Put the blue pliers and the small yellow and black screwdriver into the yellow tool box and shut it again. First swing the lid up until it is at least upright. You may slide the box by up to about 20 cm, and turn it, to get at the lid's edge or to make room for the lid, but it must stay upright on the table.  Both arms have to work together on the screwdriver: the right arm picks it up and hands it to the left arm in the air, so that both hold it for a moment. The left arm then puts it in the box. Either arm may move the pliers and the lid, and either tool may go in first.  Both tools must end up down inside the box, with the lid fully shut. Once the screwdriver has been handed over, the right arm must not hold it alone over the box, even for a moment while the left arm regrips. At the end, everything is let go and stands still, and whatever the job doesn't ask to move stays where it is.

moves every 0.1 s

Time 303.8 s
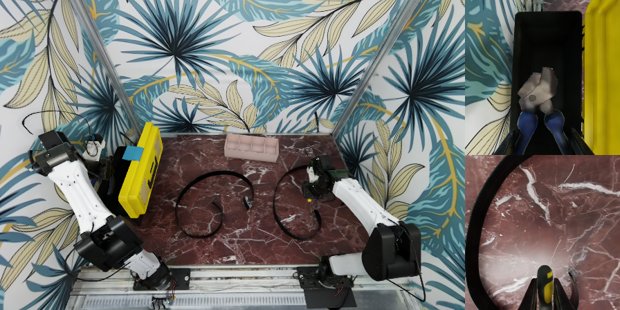C552 R586699355503596528600498494015 L387657352495589545600505502051

L499544510491502494500
L499545509490501494500
L499545510490501493500
L500545509490501493500
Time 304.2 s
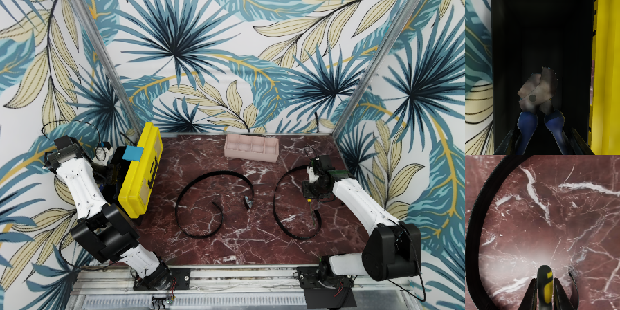C552 R586699355503596528600498494015 L387671354502594534600498500051

L500546507491500494500
L501547506493500495500
L501546505495500496500
L500546506497500497500
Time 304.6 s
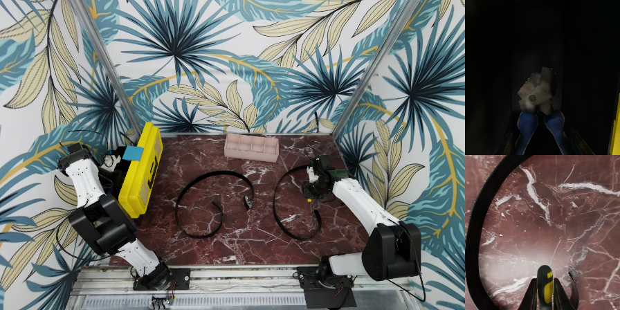C552 R586699355503596528600498494015 L387686355507596526600492501051

L499546507
L499546507
L499546508
L499543508
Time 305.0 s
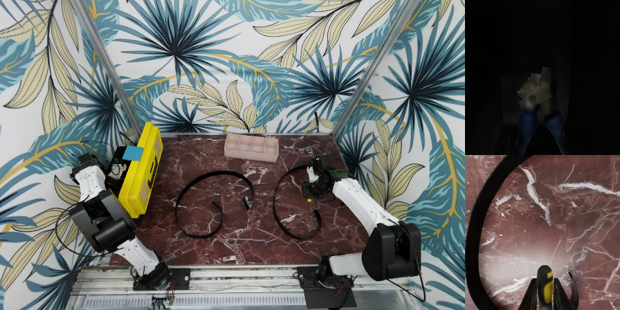C552 R586699355503596528600498494015 L388700355509597524600491501051

L499538509
L498530508
L499525507
L499521506
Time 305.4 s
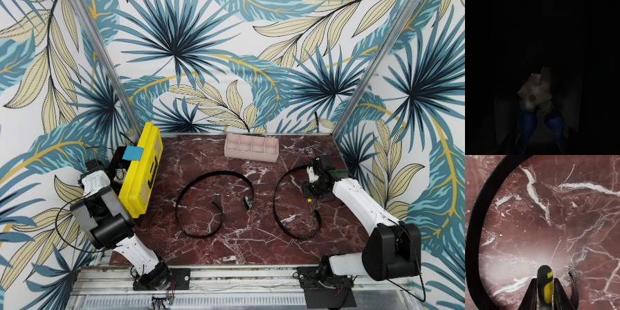C552 R586699355503596528600498494015 L387709356508597525600492501051

L501520504
L502518503
L503516501
L504515500
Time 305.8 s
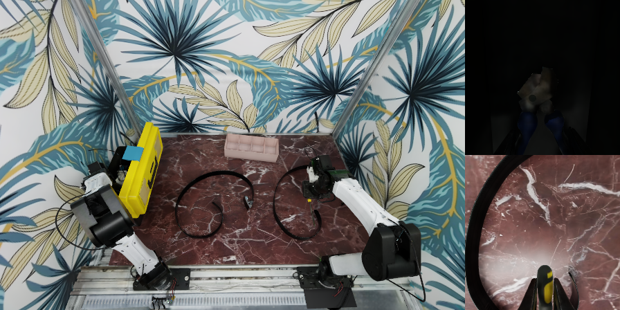C552 R586699355503596528600498494015 L387714357507596526600493501051

L504514500
L504515500
L504513500
L504511499
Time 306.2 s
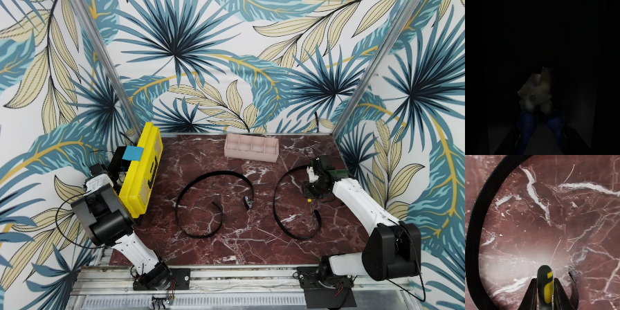C552 R586699355503596528600498494015 L387716357507596526600493501051

L504508499
L504507499499501498519
L505507498499501498519
L505507498498501498513
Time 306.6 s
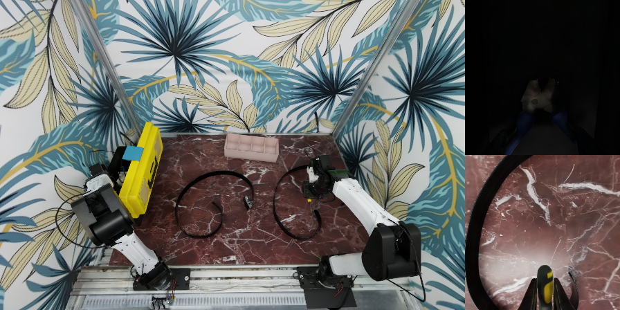C552 R586699355503596528600498494015 L386716358506596527600494501069

L506507497498501498500
L506506497498501498500
L504504497
L502502498
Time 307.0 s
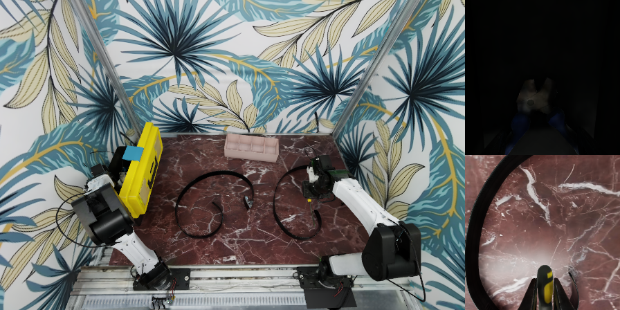C552 R586699355503596528600498494015 L387717358507596526600493501069

L502502498
L502502498
L502502498
L502501498
L502501499
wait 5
L501485499
L501470499
L501468499
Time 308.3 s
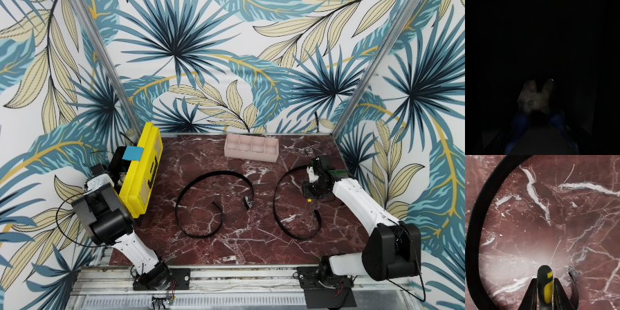C552 R586699355503596528600498494015 L388716357509597524600491501069

L499456499
L497446499503500502500
L495436501504500503500
L495446502505500504500
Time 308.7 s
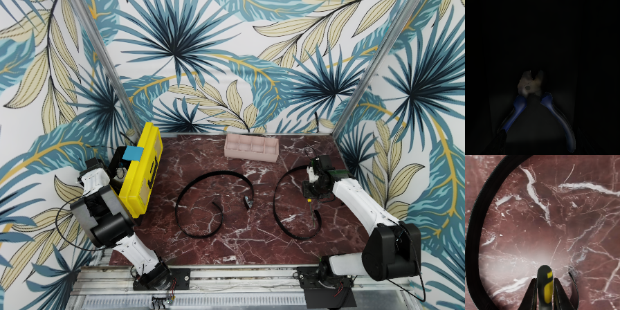C552 R586699355503596528600498494015 L388706357510597523599489501069

L496448499504500503500
L498448495503500503500
L496440496504500503500
L494447498505500504500
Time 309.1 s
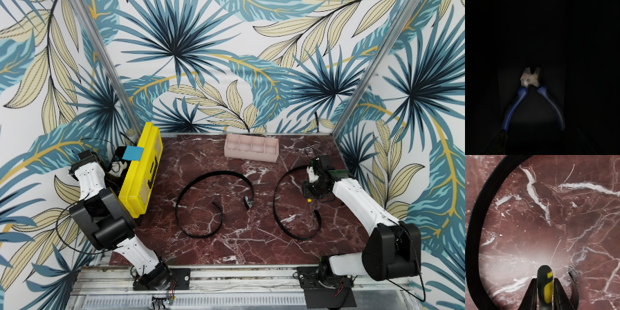C552 R586699355503596528600498494015 L389695356511597523599489500069

L495447495506500504500
L496446493506500504500
L496439493507500505500
L495447495507500506500
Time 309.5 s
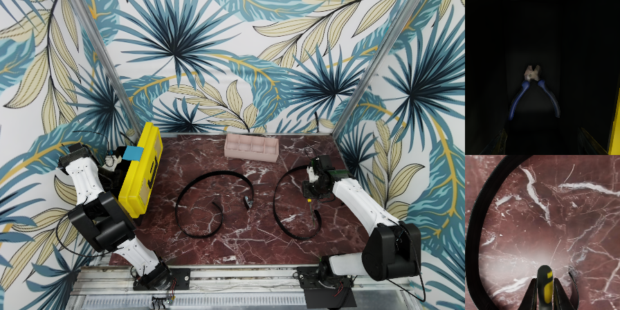C552 R586699355503596528600498494015 L388683356510596525599490500069

L497446494510500507496
L498446493512500508500
L496439493516500509500
L495446496515500509500
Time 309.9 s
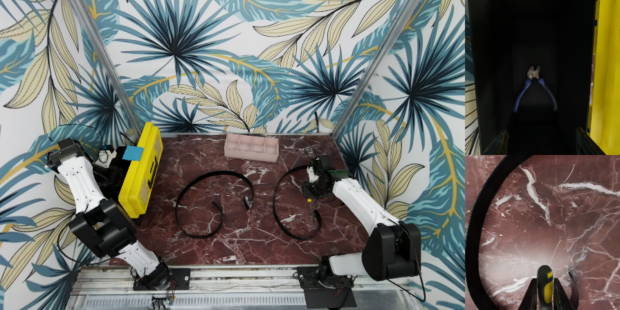C552 R586699355503596528600498494015 L388672354507595532600493500066

R486488504502499505500 L495437496519500511495
R472475507503498509500 L496429496522500512495
R460463511504498513500 L497415495526500514494
R469471507503499511500 L499429496522501513500
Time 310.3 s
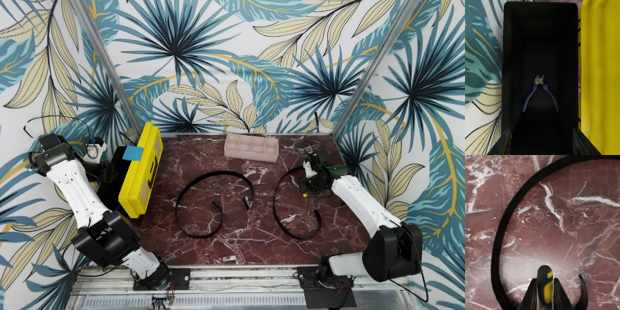C552 R578691359497594534600504497015 L388656352500588547600500500059

R468474503501500512500 L503428495522501512500
R466477500499500513500 L516436494520503507500
R457468503500499515500 L527433493522504503500
R459469506501499515500 L541444492519505499500
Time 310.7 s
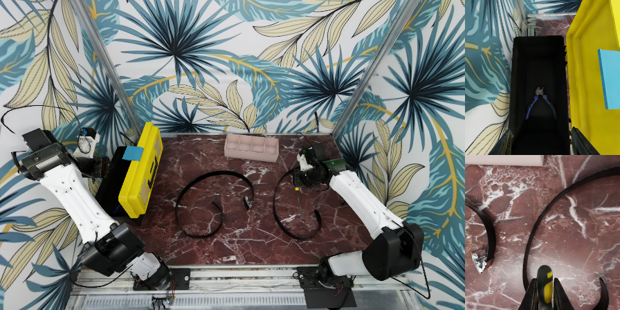C552 R567683361486592537599515500015 L392642350499580560600503498058

R464475504500500514500 L548457491515505494500
R468482502499500512500 L550469493511505491500
R465483503500500512500 L550479495508506489500
R460481506501499513500 L550484494506505488500
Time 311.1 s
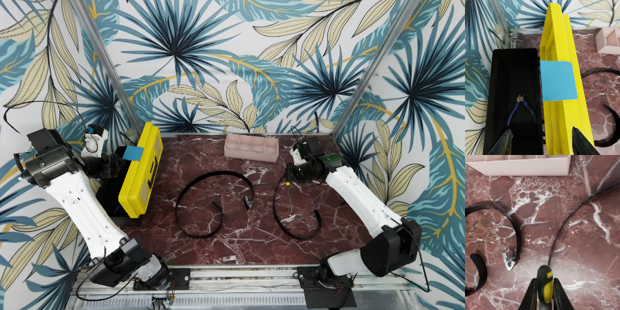C552 R557677363476589538597525502015 L407636349511575565599493491058

R456478509502499514500 L549486493506505487500
R454478512503499515500 L549486493506505487500
R453479514504500516500 L549485493506505487500
R453479514505500516500 L549485494506504487500
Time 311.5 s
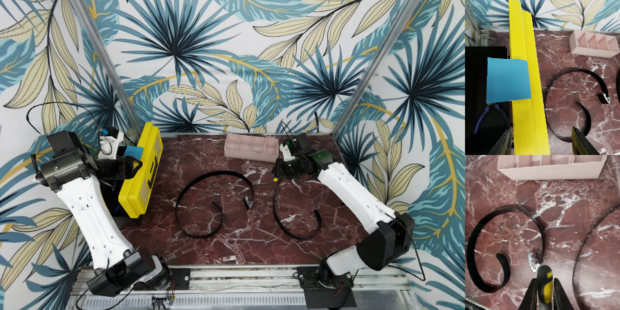C552 R544673365466586539593536504015 L422636347527572564596478484058

R466483512504500512500 L534485496506502492500
R465481513504500513500 L532486497506502492500
R462479514505500514500 L533487500506502491500
R454477516506499515500 L541489501505504489500
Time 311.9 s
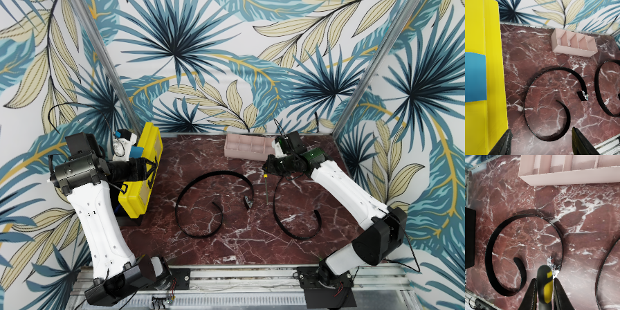C552 R534670368458581541590544505015 L434638346539570560592466481058

R464481512505499512500 L530486502506502493500
R464480514505499513500 L528486504505501493500
R463478515505499514500 L530489507503501492500
R454475516506498515500 L538493508501503491500
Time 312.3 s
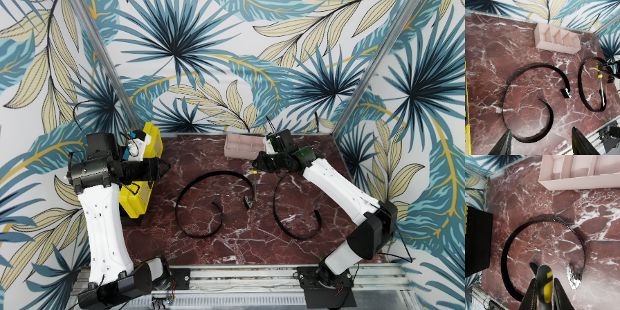C552 R523667371451576542586551508015 L445639346549568555587455477058

R464479512505498513500 L526490507503500494500
R464478512505498513500 L523491509502499494500
R462477513506499514500 L525493512501499494500
R453474516507498516500 L532498514498501492500
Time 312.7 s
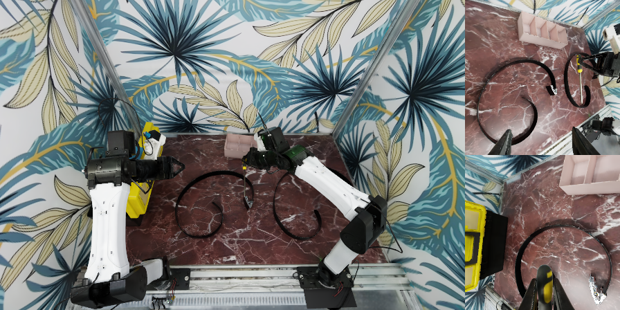C552 R512664374444570544581558510015 L456641347558566547581446476058

R463478512506498513500 L521496513500500495500
R467477512505498513500 L520499517499499494500
R468476513505499513500 L526499517498500493500
R464474513506499513500 L534501518497502491500
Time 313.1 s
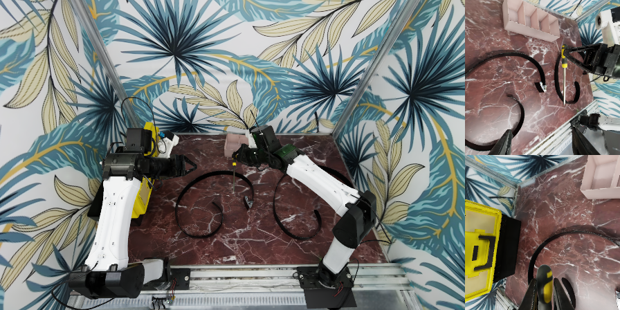C552 R503662377437564545575565513015 L466645349564566538576438479058

R471479509505498511500 L537502519496502490500
R482483506504499508500 L536501520497501490500
R492485505503499506500 L535498519498502489500
R494485505503499506500 L526494517501501491500
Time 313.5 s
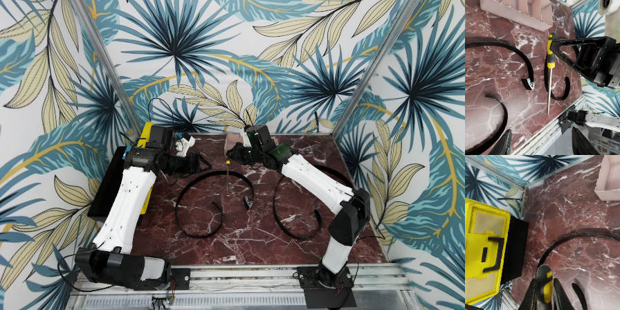C552 R498660377435561545573567514015 L477651353571565527570430484058

R494486505503499505500 L521494516503499493500
R495488505503499505500 L518494515505499495500
R496489504503500504500 L517495514506499496500
R497493503502500503500 L513495516507498497500
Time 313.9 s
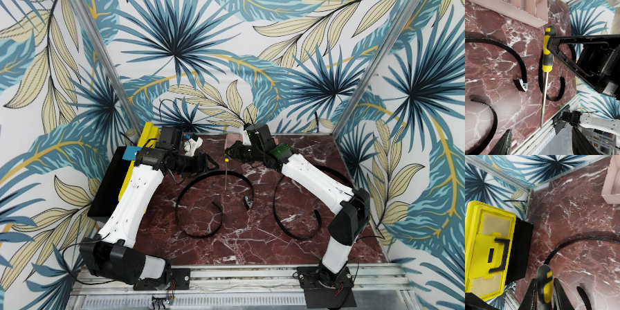C552 R497658378432558546570570516015 L483653354574563524567427485058

R499496502 L510494515507498498500
R500498501 L508492515508498499500
L507492515508497499500
L506494514508497499500
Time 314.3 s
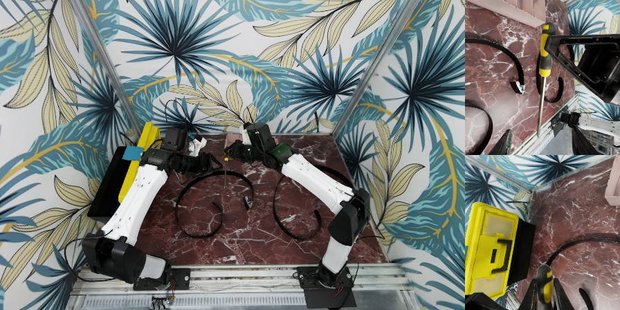C552 R496657378432556546569570517015 L486655355575562524566426485058

L506495514507497500500
L505493514507497500500
L503491514508497500500
L500489513508497500500
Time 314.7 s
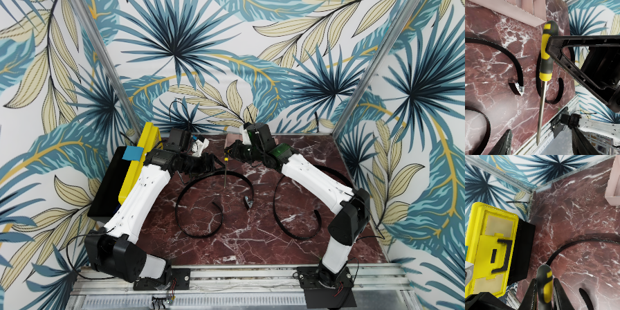C552 R496657378432556546569570517015 L488656356575562524566426485058

L499489512508497500500
L499489511508498500500
L499489510508498500500
L498489510507498500500
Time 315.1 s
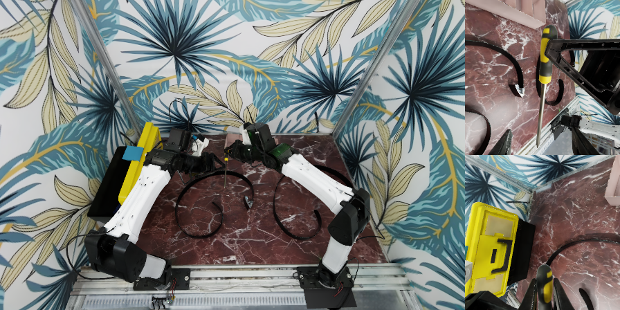C552 R496657378432556546569570517015 L488656357575561525566426485058

L499490509506498500500
L499491506505498500500
L499492504504499499500
L499492502503499499500
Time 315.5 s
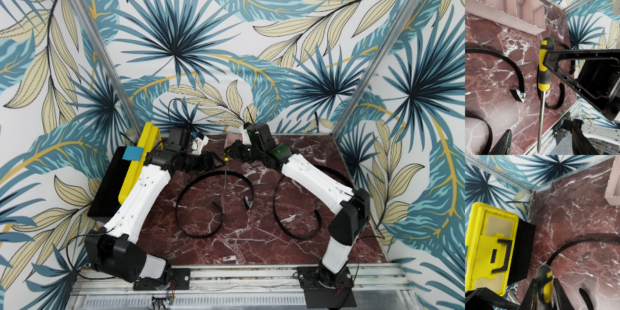C552 R496657378432556546569570517015 L488655359574561528566427483058

L499493500
L500494499
L499495499
L499495499
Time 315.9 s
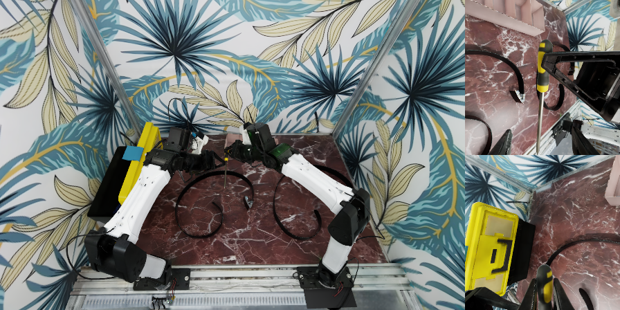C552 R496657378432556546569570517015 L488655359574560529566427483058

L499496498
L500496498
L500498498
hold
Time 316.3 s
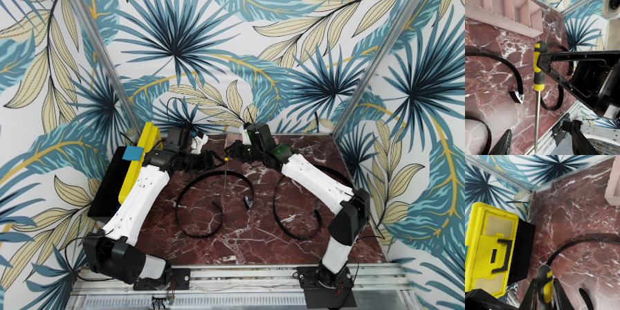C552 R496657378432556546569570517015 L488653359575560530566427482058

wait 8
L503508503
L506515507
L510520509
L512523510
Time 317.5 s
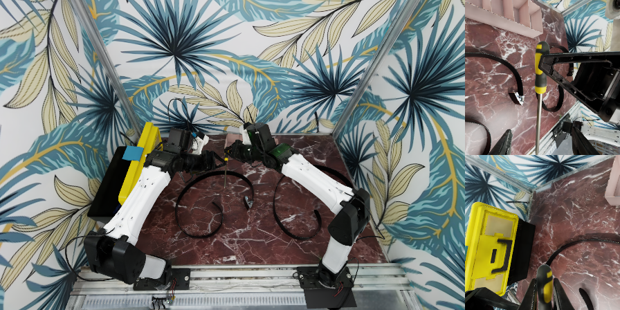C552 R496657378432556546569570516015 L489655359575559530565427481058

L511519510
L510518511499499501494
L510518511499499502494
L510519510
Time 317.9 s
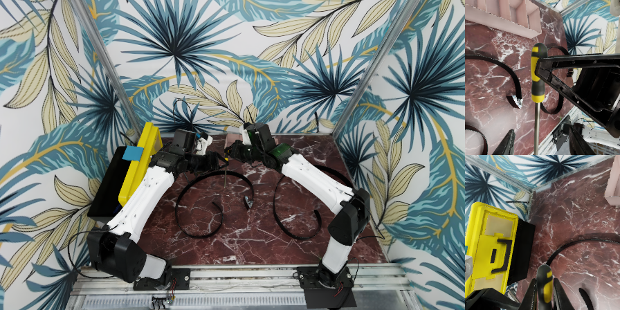C552 R496657378432557546569570516015 L492657361576558530565426480053

L508518509
L507517508498499502494
L508516507497499502494
L510517507497499502494
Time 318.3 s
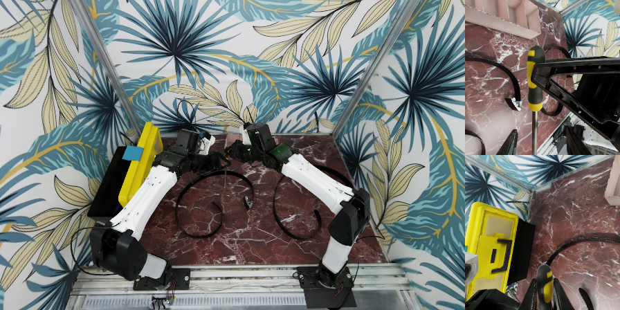C552 R496657378432557546569570516015 L495658361575558530565427480047

L509516507497499502500
L506514507
L503512507
L502512506499499501494
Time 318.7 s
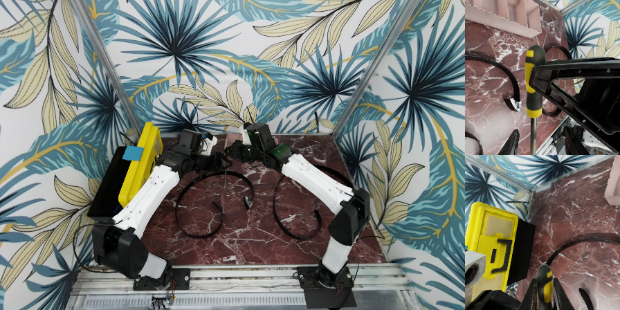C552 R496657378432557546569570516015 L496659362575559530565427481043

L502512506499499501494
L502511504499499501488
L501508502499500501488
L500504501499500501488
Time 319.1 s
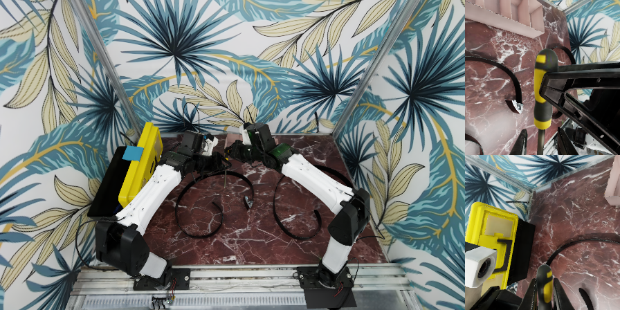C552 R496657378432557546569570516015 L497662363574560530566427482028

L500502500500500500488
L500501500500500500488
L500500499500500500488
L500499499500500500491
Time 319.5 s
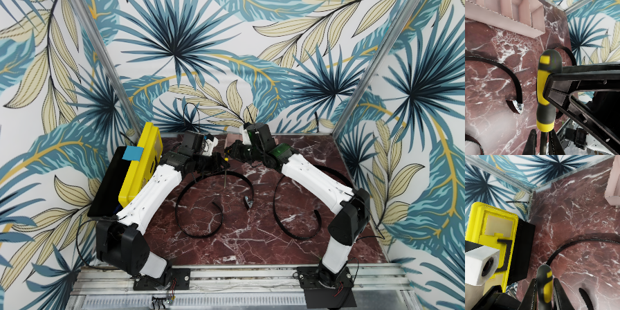C552 R496657378432557546569570516015 L497662363574560530566427482010

L500499499500500500493
L500499499500500500495
L500499499500500500495
L499499500499499500495
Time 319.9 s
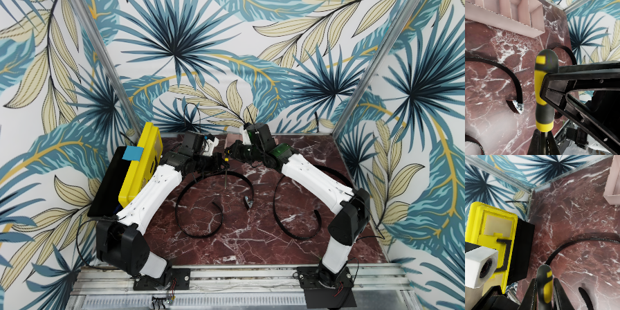C552 R497657378432557546569570516015 L497662363574560529566428481005

L499499500499499500495
L499499500499499500495
L498499500499499500504
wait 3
R500499501501500500540
R500499501501500500540
R500500500500500500525
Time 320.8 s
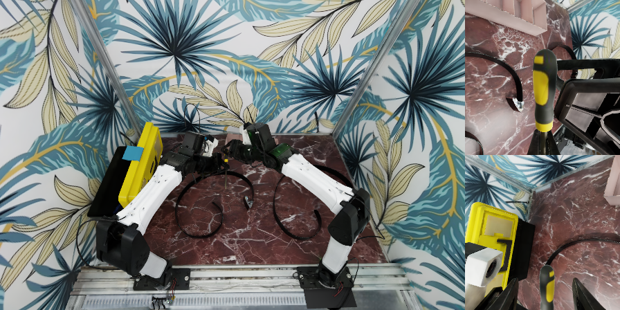C552 R496657378432557546569570516054 L497663363574561529567427484005

L501496501503502500500
L502496502503502499500
L501496502503502499500
L501496502503502499500
R510492493 L502496502503502499500
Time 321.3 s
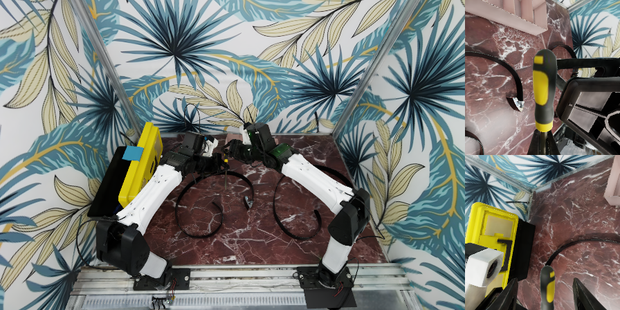C552 R496657378432557546569570516055 L497663362574561529567427484005

R521484486 L502496502503502499500
R523483484 L501497501
R527482481 L489491497504499502500
R527488480499499497500 L476484492506498505500
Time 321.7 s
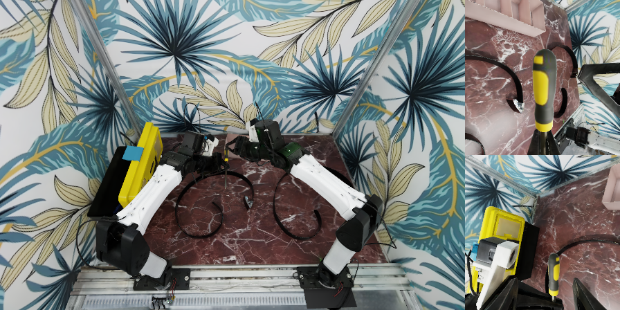C552 R502648376431553549567572518055 L496662363574561529567428481005

R527497479497498495500 L464478487508496507500
R521504482496498494500 L467478486507496507500
R522504484497498493509 L466480484507496508500
R523504485498498491509 L464484484505495510500
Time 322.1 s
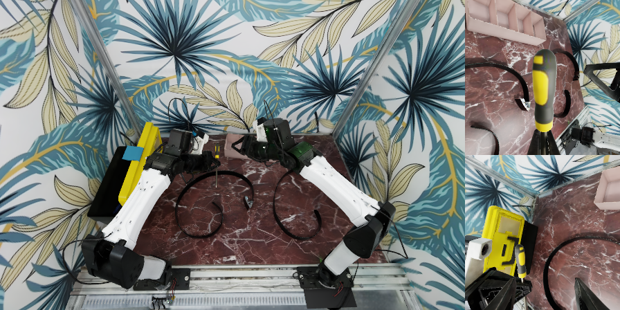C552 R508645372433555549570570518061 L487654360570560537570433476005

R527501486499498490505 L458486483505494512500
R523499488499498491500 L466488485504495510500
R523494489501499491509 L466487483505496510500
R524492490502499490509 L464488483505495511500
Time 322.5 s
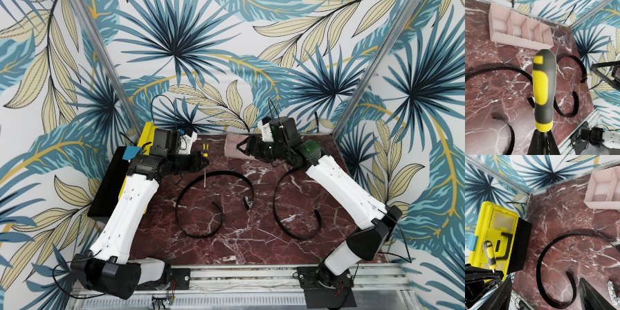C552 R513643370436559549574565519069 L477648357564562545576440475005

R528492490502500488505 L458486482505494512500
R525494491502500490500 L467488483504495510500
R526495491502500489509 L467488482504496510500
R527497490502500488509 L465490481504496510500
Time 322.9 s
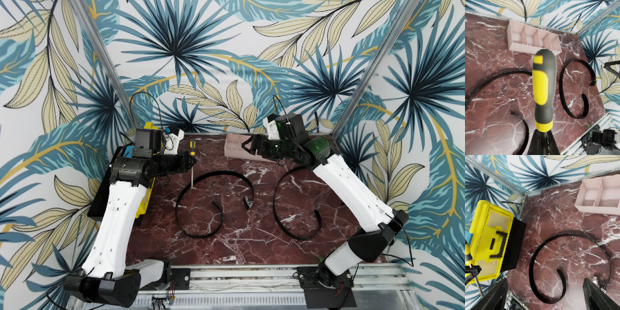C552 R519640369440562551578558521078 L466641354557563553582449474005

R529495491502500487505 L459487481505495511500
R525497492501501489500 L469490482504496509500
R525496491501500489509 L470489481503497510500
R527496490501500488509 L468491481502497510500
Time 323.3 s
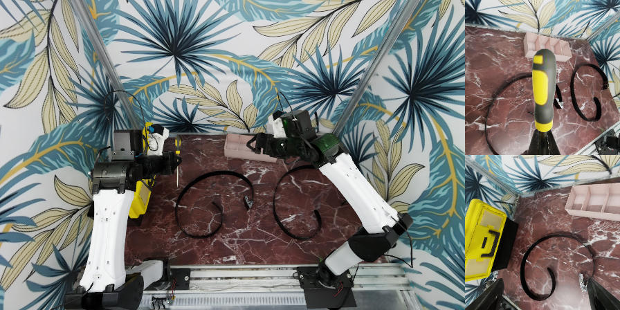C552 R524636368446565553583551523086 L455636351548563561587458475005

R529495490502500487505 L460490482502496511500
R525498491501501489500 L472495484500498509500
R521501491500500490500 L473498484499499509500
R519502491500500491500 L470501486497499510500
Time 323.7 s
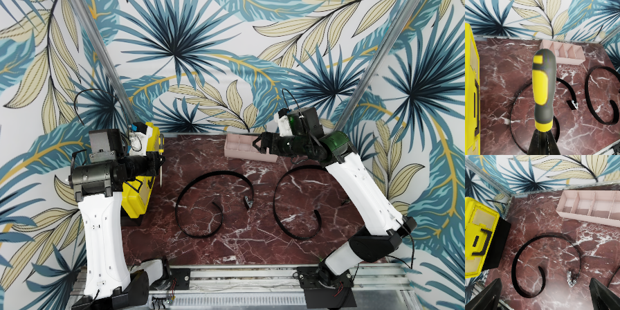C552 R529634367451567556587544524089 L443630348537564567593470478005

R519500492500500491500 L460500488497496512500
R516501493499500493500 L474504490496498508500
R512502494499500495500 L475508491495498509500
R509505495498500496500 L471510492493497510500
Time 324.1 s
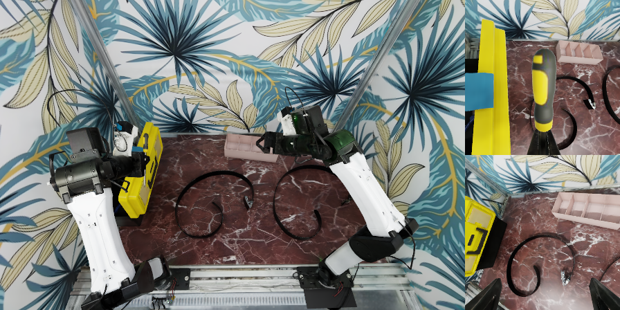C552 R532632367453568557588540524089 L433628346526567569597480483005

R507507495498500496500 L460508494494494513500
R507506495498500496500 L455509494493493515500
R506506495498500497500 L454511493492492516500
R505505496498500498500 L455510494492492515500
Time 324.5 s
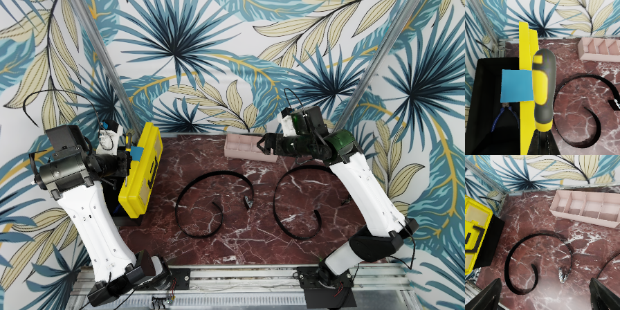C552 R533633366455569556589539524089 L419628346511571570599495490005

R504503497 L454511494491492515500
R503503498 L453511494491491516500
R501503499 L453510494492491516500
R499503499 L453512495492491515500
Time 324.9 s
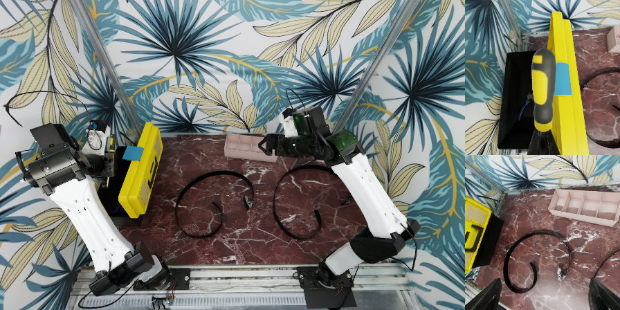C552 R534633366455570556589538524089 L406629345494575566600510498005

R499503500 L450512497492491516500
R499502501 L450512499492491515500
L456524500489492511500
L464535501487493506500
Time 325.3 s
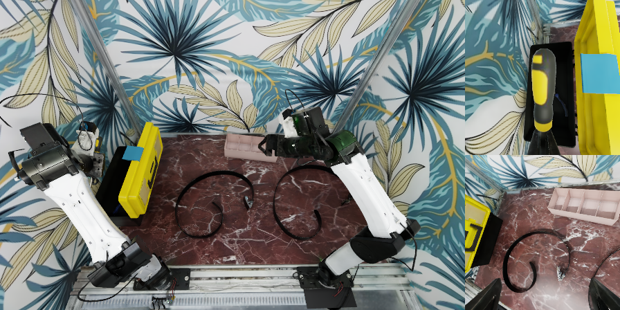C552 R534634365456570555590538524089 L393632346480577560597523503005

L470543501485494502500
L479550501484495497500
L485552501484496495500
L492553500484497492500
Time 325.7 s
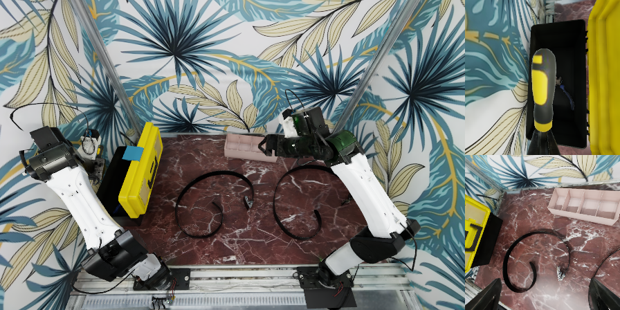C552 R534634365456570555590538524089 L388645347481585549598521502005

L496554501484497491500
L498555501483498490500
L501556501483498490500
L502556500483498489500
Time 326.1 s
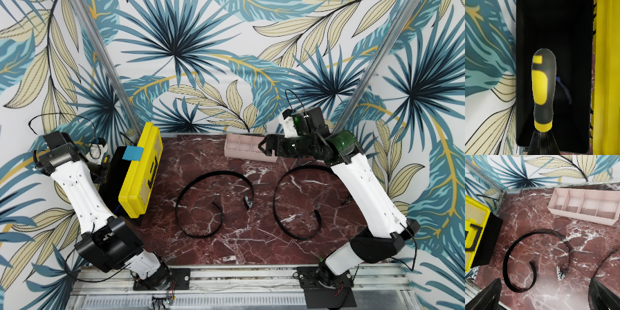C552 R534634366456570555590538524089 L386659349489592537599512500005

L503556499482498489500
L504555499482497489500
L505556498484497490500
L506556496485497491500
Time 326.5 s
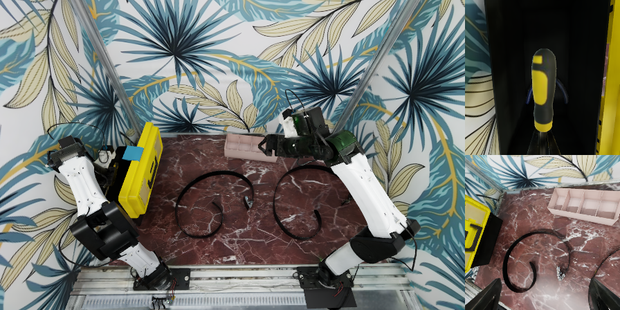C552 R534634366456570556590538524089 L386674351498597524600503498005

L505555495486497492500
L504554496489497495500
L504555496492497496500
L505554495494497498500
